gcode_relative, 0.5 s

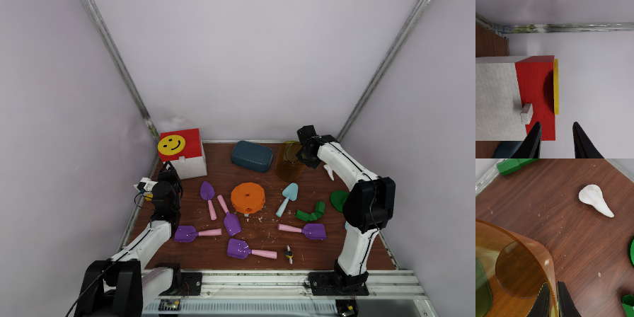R 473 -279 148, 38 -32 -87, -71 -70 -5, 6. L 381 352 236, 96 29 0, 0 -1 100, 36. Camera -49 63 800, 64 1 -77, 0 -100 -1

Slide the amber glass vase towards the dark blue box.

T1 G91 G1 X-0.3 Y0.6 Z-0.3 A-0.2 B0.0 C-0.1 S0.0
T2 G91 G1 X0.0 Y0.0 Z0.0 A0.0 B0.0 C0.0 S36.3
